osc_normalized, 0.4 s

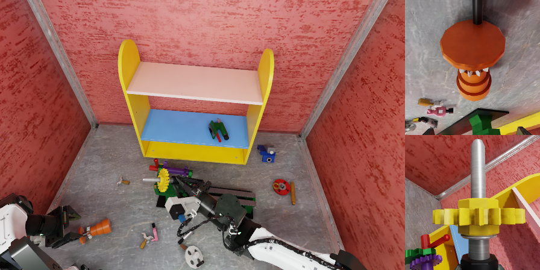R 256 37 300, 59 81 5, 40 -35 85, 27. L 164 379 117, 26 -40 -88, 90 44 7, 63. Camera -60 -33 882, 66 0 -75, 4 -100 3

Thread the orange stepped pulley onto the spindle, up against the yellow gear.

[0.000, 0.000, 0.000, 0.000, 0.000, 0.000, 1.00, 0.118, -0.038, -0.215, 0.196, -0.267, 0.062, -0.36]
